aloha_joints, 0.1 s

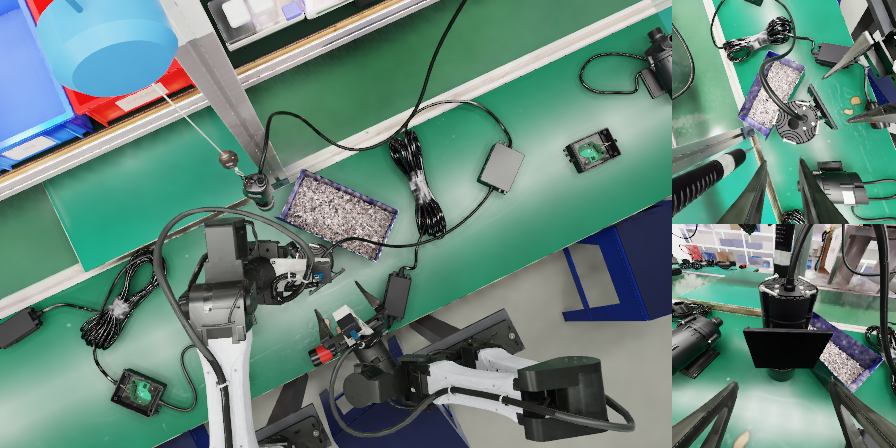R joints 69 76 20 19 58 28, 231 -21 118, 94 11 -32, 14 -99 7, 90. L joints -21 106 110 -81 24 89, 339 26 236, 6 -45 -89, -91 34 -23, 30. Camera 286 -40 1087, 9 -4 -100, -43 -90 0
[-0.372, 1.856, 1.922, -1.406, 0.422, 1.558, 0.33, 1.209, 1.322, 0.351, 0.330, 1.004, 0.488, 0.98]

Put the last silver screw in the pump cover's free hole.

[-0.372, 1.856, 1.922, -1.406, 0.422, 1.558, 0.33, 1.279, 1.269, 0.367, 0.225, 1.093, 0.599, 1.00]
